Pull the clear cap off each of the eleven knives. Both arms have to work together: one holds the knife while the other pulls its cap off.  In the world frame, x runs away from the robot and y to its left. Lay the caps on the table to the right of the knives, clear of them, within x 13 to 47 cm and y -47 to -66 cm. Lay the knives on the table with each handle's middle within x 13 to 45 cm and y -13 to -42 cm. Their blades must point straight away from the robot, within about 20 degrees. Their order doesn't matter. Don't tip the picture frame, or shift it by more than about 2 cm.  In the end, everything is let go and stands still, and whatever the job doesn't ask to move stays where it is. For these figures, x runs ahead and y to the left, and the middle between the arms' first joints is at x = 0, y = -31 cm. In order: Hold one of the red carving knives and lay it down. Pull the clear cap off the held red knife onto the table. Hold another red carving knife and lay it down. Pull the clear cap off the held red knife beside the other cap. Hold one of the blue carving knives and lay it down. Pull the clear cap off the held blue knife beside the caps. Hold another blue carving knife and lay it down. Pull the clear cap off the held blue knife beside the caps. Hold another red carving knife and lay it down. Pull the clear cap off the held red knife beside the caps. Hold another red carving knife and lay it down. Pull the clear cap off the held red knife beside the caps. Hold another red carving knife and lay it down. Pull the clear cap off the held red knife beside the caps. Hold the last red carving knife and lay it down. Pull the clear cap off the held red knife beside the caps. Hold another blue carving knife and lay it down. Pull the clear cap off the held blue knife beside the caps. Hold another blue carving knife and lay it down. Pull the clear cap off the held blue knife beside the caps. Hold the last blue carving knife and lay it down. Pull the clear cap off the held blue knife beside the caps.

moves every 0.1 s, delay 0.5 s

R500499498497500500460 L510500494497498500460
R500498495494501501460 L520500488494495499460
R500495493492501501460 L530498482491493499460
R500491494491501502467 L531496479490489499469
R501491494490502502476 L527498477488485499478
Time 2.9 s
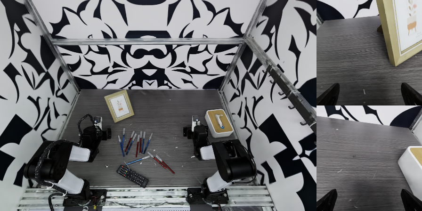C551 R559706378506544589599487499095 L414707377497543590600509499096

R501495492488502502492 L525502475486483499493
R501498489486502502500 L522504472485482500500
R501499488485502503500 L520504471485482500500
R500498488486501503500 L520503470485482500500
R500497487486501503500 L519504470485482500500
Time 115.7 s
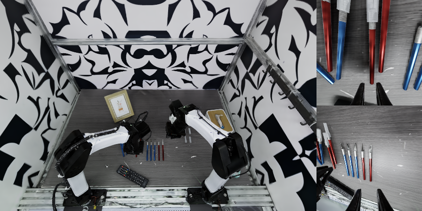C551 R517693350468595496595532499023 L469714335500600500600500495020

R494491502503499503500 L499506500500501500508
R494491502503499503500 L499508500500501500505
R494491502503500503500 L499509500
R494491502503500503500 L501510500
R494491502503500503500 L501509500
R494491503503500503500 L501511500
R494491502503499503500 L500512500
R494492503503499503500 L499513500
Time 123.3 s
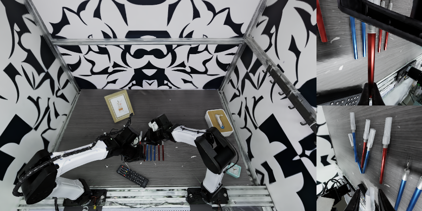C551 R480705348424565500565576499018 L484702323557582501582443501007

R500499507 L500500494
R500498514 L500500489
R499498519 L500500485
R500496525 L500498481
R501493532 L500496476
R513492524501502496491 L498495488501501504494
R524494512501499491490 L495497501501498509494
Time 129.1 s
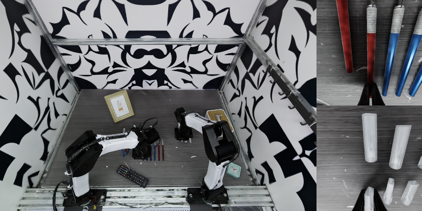C551 R539719358500600499600500501011 L480719330501600500600499502007

R499499502501500500512 L500500500500500500512
hold
hold
hold
R499488502 L501490500
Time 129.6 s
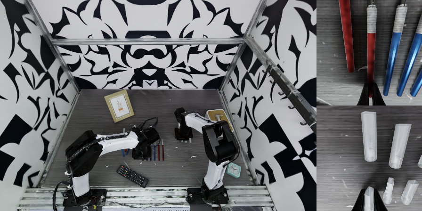C551 R539719358500600498600500501017 L480719330500600500600500502013

R499478501 L501480500
R490460499501500504500 L499464508500501500500
R482446497502500507500 L499449518501502498500
R470446492502500512500 L495456530502503497500
R462453486501500515500 L487469537501505498500
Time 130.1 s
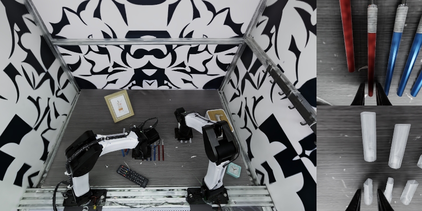C551 R539719358500600498600500501023 L480719330500600500600500502019

R459466481499500516500 L483482537500506499500
R459472481498501517500 L487496531500507500500
R461472486499502517500 L492507525500507500500
R463471490501502516500 L495513519500506500500
R466471493502502515500 L498511518501505499500
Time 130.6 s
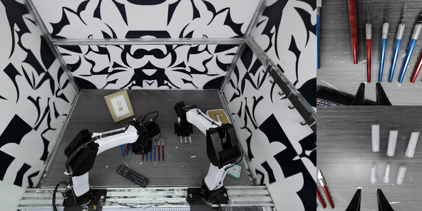C551 R535707359496600501600504501023 L480710335500600500600500501019

R474476494502501512500 L501505517502504498500
R477479495502501511500 L502504513502503497500
R480480496502501510500 L503504511502502497500
R480480496502501509500 L504504510502502497500
R481480497503500509500 L503505508502501498500
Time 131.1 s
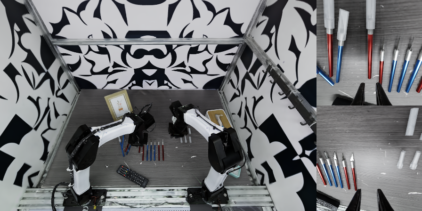C551 R523700353481598497598519501023 L474710344498600498600502497019

R482480498503500509500 L502506506
R482480498503500509500 L501506506
R482480499503500509500 L501506505
R483481499504500508500 L501506505
R486482500504500507500 L501504505
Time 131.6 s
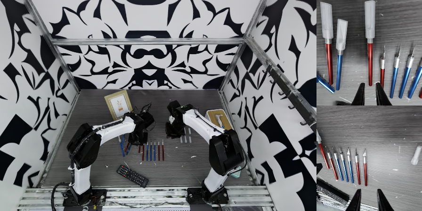C551 R517697351474596496597526500023 L474712347498600499600501495019

R488483501504500506500 L501503505
R490484501504500506500 L501502505
R490485501504500506500 L501502505
R490485501504500506500 L501502505
R490485501504500505500 L500502505
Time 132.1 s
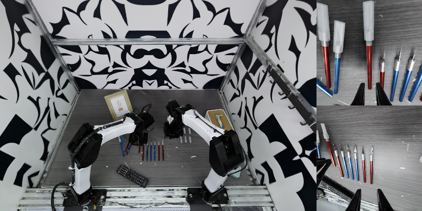C551 R514695350470595496595530499023 L474714347499600499600501495019

R491486501504499505500 L500502505
R491486501504499505500 L500502504
R491486502504499505500 L500501504
R491486502504500505500 L499501504
R491486502504500505500 L499501503
R491486502504500505500 L499501503
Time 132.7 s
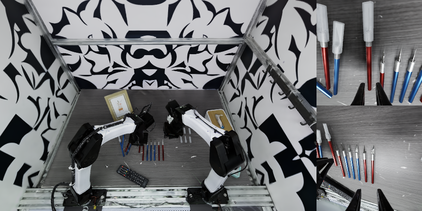C551 R514695350470595496595530498023 L474714347499600500600501495019

R491486501504499505500 L499501503
R491486502504499505500 L499501503
R492487501504499505500 L499501504
R493489501503500504500 L500501503
R494490501502500504500 L500501502
R494491500502500504500
R494491500502500504500
R494491501502500504500
R494491501502500503500
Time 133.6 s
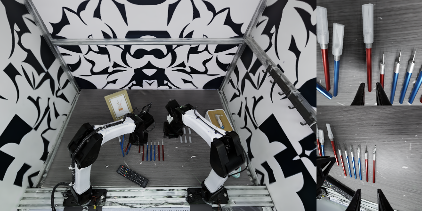C551 R513693350469595497595531499023 L474714348499600500600501495019

R494491501502499503500
R495491501503499503500
R495492500502499503500
R495493500502500503500
R495493500502500503500
R495493500502500503500 L499502500
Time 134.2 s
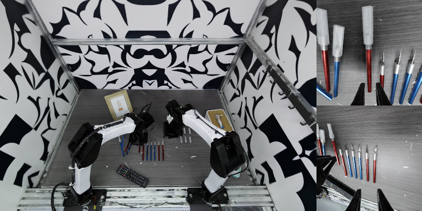C551 R513693350468595497595532499023 L474714348500600500600500495019

R495493499502499503500 L497505499
R495493500502499503500 L496507498
R495493500502499503500 L497508499
R495493499502500503500 L500506501
R495493499502500503500 L502505502
R495493499502500503500 L503506502
R495493500502499503500 L502508501
R495493499502499503500 L501507501
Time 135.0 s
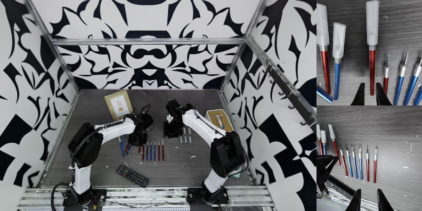C551 R513693350468595497595532499023 L473716347499600499600501495019

R496494500502499503500 L501507501
R496495500 L502507501
R496495500 L502508501
R496496500 L500500500
R496496500
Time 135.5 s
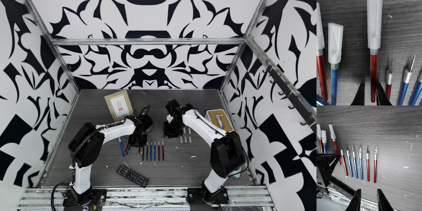C551 R513692350468595498595532499023 L473719347499600500600501495019

R496496500 L500499500
R496496500 L500498500
R497496500 L500497500
R497496500 L501496500
R498498500 L501495500
L500495500
L501495500
R499500500500500500523 L501495500500500500481
R499500500500500500523 L500496500500500500481
R499500500500500500512 L501495500500500500493
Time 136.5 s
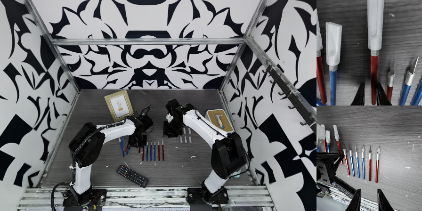C551 R512691350466594499594534500023 L473720347499600500600501494019

L501495501500500500494
L501495501500500500494
L501495500500500500494
L501495501
L501495501
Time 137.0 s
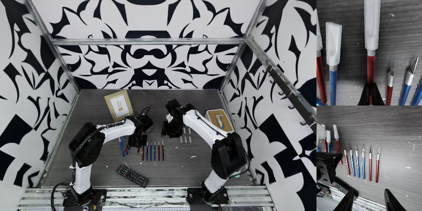C551 R512691350466594499594534500045 L473720347499600500600501494007

L501487501
L501478501
L502463500501500498494
L503452499501499496494
L503448497502499495494
L507453490501499488494
L511463481500498481494
R494501499500500504500 L515475474499497476494
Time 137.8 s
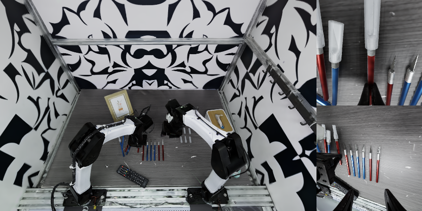C551 R512691350466594499594534500045 L472718347498600499600502494007

R487503499500500509500 L518482472499497473494
R477506498500500516500 L525483476500496471494
R470509495499500521500 L529482479501496469494
R463508495499500525500 L532480481502496468494
R458505497500500528500 L533479481502496467494
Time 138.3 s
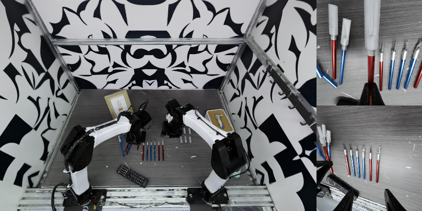C551 R512691350465594499594535500045 L473707345506600500600494495007

R453505499501500530500 L532478484503497469494
R452505500502500530500 L531477487503498472494
R462500502503500524500 L528477493503499478494
R467502505503500517500 L524478499503500483494
R472506507502500511500 L519479501503500488494
